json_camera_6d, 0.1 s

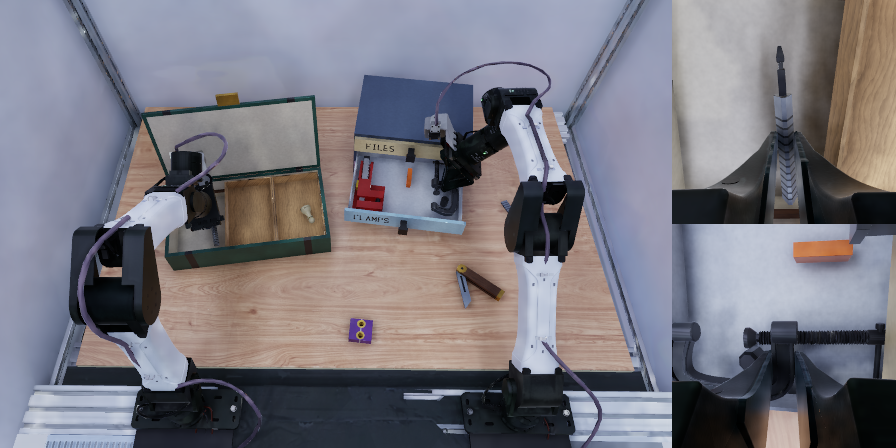R 241 -93 1079, -66 40 64, 15 -76 64, 16. L -278 -7 1090, -4 -2 100, 97 -23 3, 12. Camera 974, -1 -52 -85
{"right": {"position": [0.241, -0.093, 1.079], "rotation": [-0.738, -0.513, -0.439, 0.149, -0.757, 0.636], "gripper": 0.016}, "left": {"position": [-0.278, -0.007, 1.090], "rotation": [-0.231, -0.973, -0.024, 0.972, -0.231, 0.032], "gripper": 0.012}}

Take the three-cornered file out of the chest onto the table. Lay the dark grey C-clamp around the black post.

{"right": {"position": [0.242, -0.090, 1.085], "rotation": [-0.751, -0.489, -0.444, 0.142, -0.776, 0.614], "gripper": 0.000}, "left": {"position": [-0.287, -0.048, 1.036], "rotation": [-0.242, -0.965, -0.102, 0.969, -0.247, 0.032], "gripper": 0.000}}
